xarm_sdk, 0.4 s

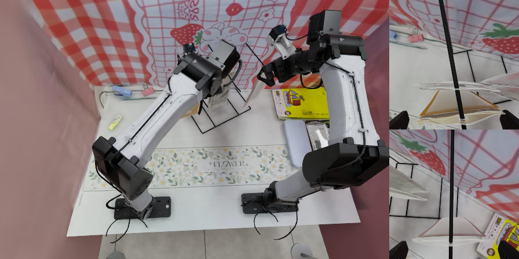R 397 -221 276, 48 28 -83, 50 -87 0, 94. L 345 40 266, 55 16 -82, 25 -97 -2, 95. Camera -30 55 799, 39 -3 -92, -4 -100 1
right.set_servo_cartesian([396.6, -220.6, 276.3, 179.9, -33.9, 30.0])
right.set_gripper_position(844)
left.set_servo_cartesian([345.1, 39.7, 265.7, -178.3, -34.8, 13.6])
left.set_gripper_position(850)

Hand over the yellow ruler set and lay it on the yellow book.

right.set_servo_cartesian([383.9, -222.7, 282.8, 181.4, -33.5, 30.0])
right.set_gripper_position(850)
left.set_servo_cartesian([352.4, 36.5, 255.8, -177.5, -34.9, 13.7])
